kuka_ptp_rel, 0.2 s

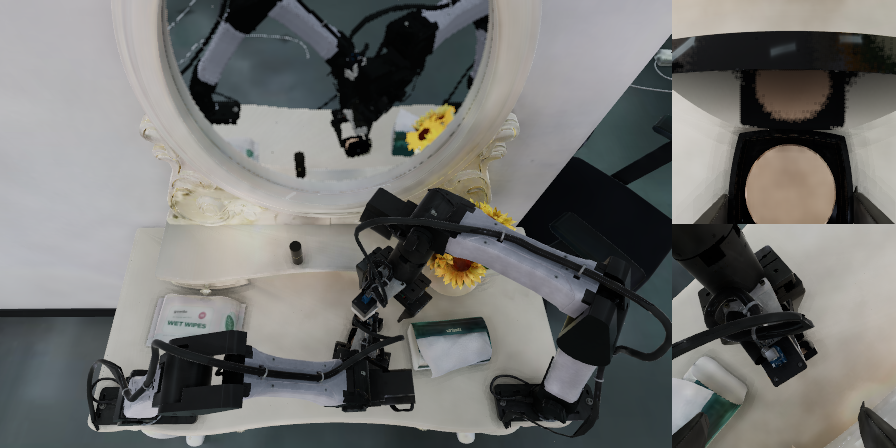R joints 55 108 102 -80 -22 -79, 161 -62 187, -27 28 -92, 71 71 1, 87. L joints -89 126 84 -38 -34 -72, 106 -32 17, 57 -13 -81, -22 -97 0, 68. Camera -91 37 928, 49 -2 -87, -1 -100 1

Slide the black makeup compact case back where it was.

R: GRIP(87.7)
L: GRIP(91.8)
